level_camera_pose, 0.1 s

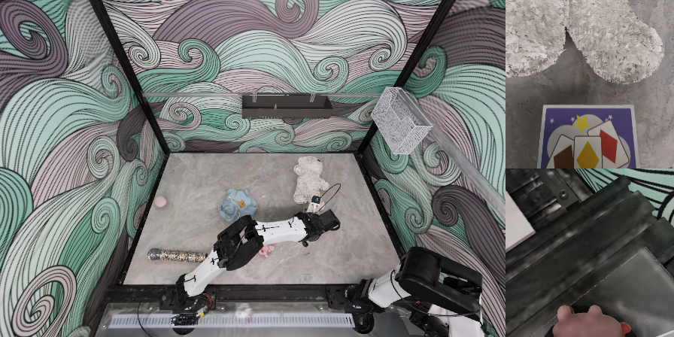R 596 861 84, 39 76 52, 81 -1 -59, 39. L 246 817 403, 22 74 64, 95 -1 -32, 55. Camera 881, 0 76 64, 100 0 0
R649715271539576552581499441039 L562704351522574564595499468055

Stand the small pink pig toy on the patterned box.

R649715271539576552581499441030 L569705351524570568595498469050
